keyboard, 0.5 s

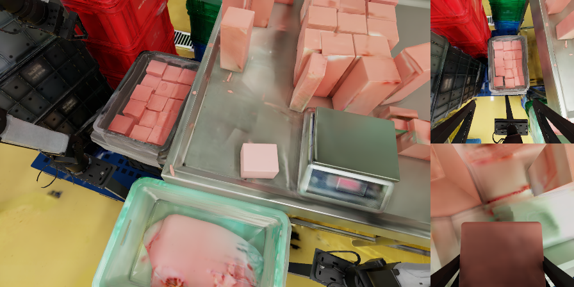R 846 643 116, 28 90 33, 82 -5 -56, 84. L -391 428 537, 16 88 46, 94 1 -35, 95. Camera 705, 0 90 43, 100 0 0

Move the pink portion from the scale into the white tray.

R> d1 f13 x4
